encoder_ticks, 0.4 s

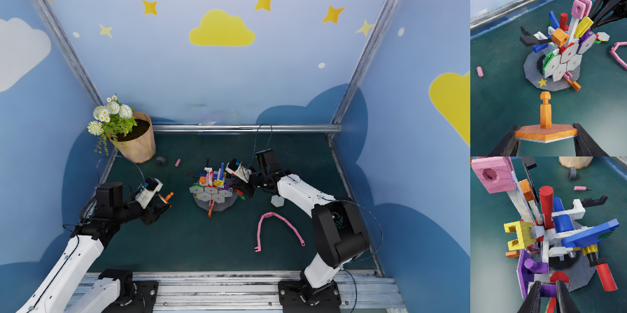R joints 22 95 62 -16 -37 -34, 346 -53 153, 25 75 -60, 94 -33 -2, 13. L joints -4 49 34 -27 32 24, 254 197 184, 60 -58 -55, -69 -72 0, 53. Camera -122 -54 889, 63 0 -77, 0 -100 0
2304,3128,2750,1862,1626,1666,13,2002,2606,2439,1745,2413,2327,53

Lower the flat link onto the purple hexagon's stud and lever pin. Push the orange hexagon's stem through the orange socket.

2306,3128,2738,1874,1627,1668,0,2002,2606,2439,1745,2413,2327,12
